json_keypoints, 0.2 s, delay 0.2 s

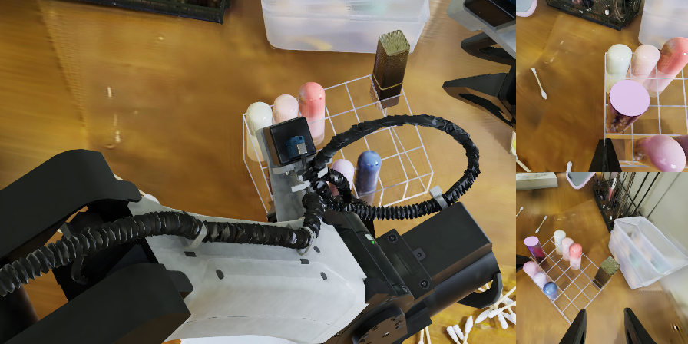R 480 -89 150, 31 78 -54, 95 -21 24, 35. L 373 37 45, 68 49 -55, 58 -82 -1, 1. Camera -14 -44 765, 50 13 -86, 25 -97 0
{"right": {"points": [443.1, -182.9, 214.2, 453.9, -83.1, 143.0, 505.9, -94.4, 156.2]}, "left": {"points": [291.4, -21.4, 110.6, 379.2, 28.7, 45.0, 367.1, 45.8, 45.3]}}

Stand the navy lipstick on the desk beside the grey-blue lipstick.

{"right": {"points": [444.5, -150.4, 198.8, 415.0, -53.7, 128.5, 469.4, -47.2, 136.5]}, "left": {"points": [289.4, -20.9, 107.5, 376.0, 29.7, 40.9, 364.6, 46.1, 41.5]}}
